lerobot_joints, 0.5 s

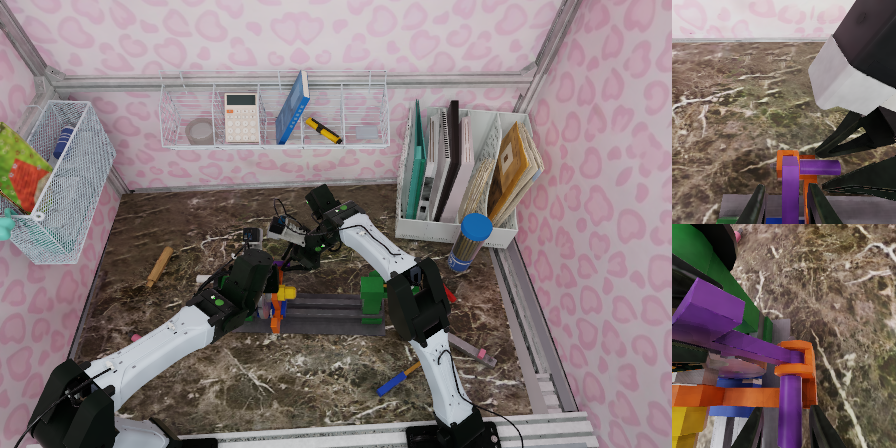R joints 29 133 118 -53 -45 -42, 398 55 122, -13 75 -65, 96 -5 -26, 32. L joints -39 85 58 -12 -26 -23, 373 102 176, 81 -8 -58, -8 -100 4, 27. Camera -88 -45 979, 57 -3 -82, -5 -100 0
{"right_j1.pos": 28.9, "right_j2.pos": 133.1, "right_j3.pos": 117.7, "right_j4.pos": -52.9, "right_j5.pos": -45.4, "right_j6.pos": -41.8, "right_grip.pos": 34, "left_j1.pos": -38.7, "left_j2.pos": 85.5, "left_j3.pos": 58.1, "left_j4.pos": -12.4, "left_j5.pos": -26.4, "left_j6.pos": -23.3, "left_grip.pos": 29}

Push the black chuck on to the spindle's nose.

{"right_j1.pos": 25.6, "right_j2.pos": 131.2, "right_j3.pos": 120.8, "right_j4.pos": -61.0, "right_j5.pos": -46.0, "right_j6.pos": -46.9, "right_grip.pos": 36, "left_j1.pos": -42.6, "left_j2.pos": 78.9, "left_j3.pos": 57.9, "left_j4.pos": -19.5, "left_j5.pos": -29.5, "left_j6.pos": -25.8, "left_grip.pos": 29}
